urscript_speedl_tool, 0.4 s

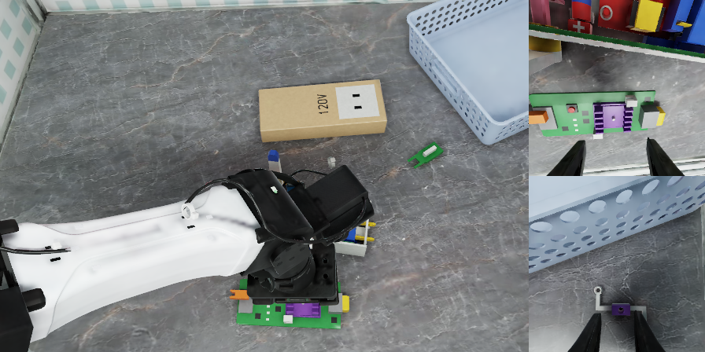R 476 687 411, -4 81 58, 100 1 5, 30. L -10 649 177, 11 99 -1, 99 -11 -4, 55. Camera 713, -8 88 47, 100 9 0

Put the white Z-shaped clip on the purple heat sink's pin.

speedl(in_tool([-0.001, -0.001, 0.013, 0.00, 0.00, 0.00]), a=5) # right
rq_move(173) # right
speedl(in_tool([0.000, 0.000, 0.000, 0.00, 0.00, 0.00]), a=5) # left
rq_move(103) # left
